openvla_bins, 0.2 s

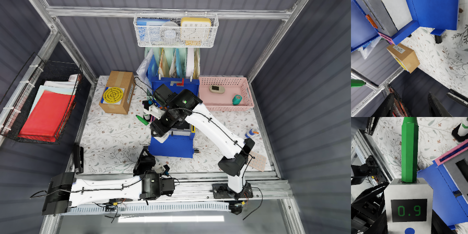R -80 61 644, -50 50 71, 54 -46 71, 50. L -150 173 673, -26 -53 81, -43 81 39, 48. Camera 850, 1 -46 -89

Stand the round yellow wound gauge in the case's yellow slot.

141 119 140 137 137 113 25 119 112 135 128 130 121 135
